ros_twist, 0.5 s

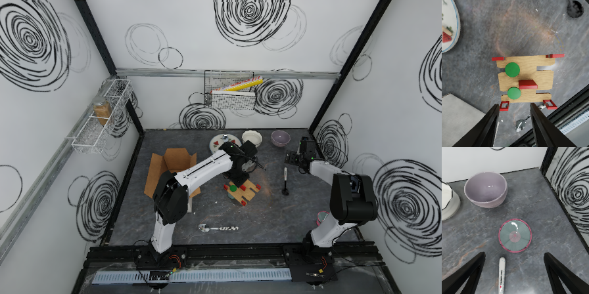R 440 -353 100, 68 -19 -71, -26 -96 1, 90. L 274 -12 155, 16 -14 -98, -74 -67 -2, 50. Camera -138 82 884, 64 -3 -77, -2 -100 2

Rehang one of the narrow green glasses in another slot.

right_twist: {linear: {x: 0.000, y: 0.000, z: 0.000}, angular: {x: 0.00, y: 0.00, z: 0.00}}
right_gripper: {position: 0.091}
left_twist: {linear: {x: 0.001, y: 0.000, z: 0.004}, angular: {x: 0.01, y: 0.01, z: 0.00}}
left_gripper: {position: 0.050}
